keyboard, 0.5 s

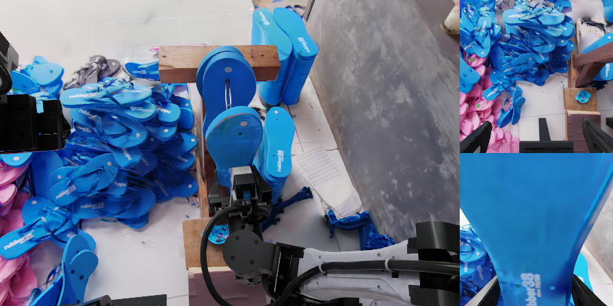R 38 521 228, -12 8 99, 99 -4 13, 70. L -268 371 222, -5 89 45, 99 -1 12, 92. Camera 951, 5 88 46, 100 -5 0

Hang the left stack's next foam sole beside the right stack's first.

R> a8 r4 w9 l1 x41
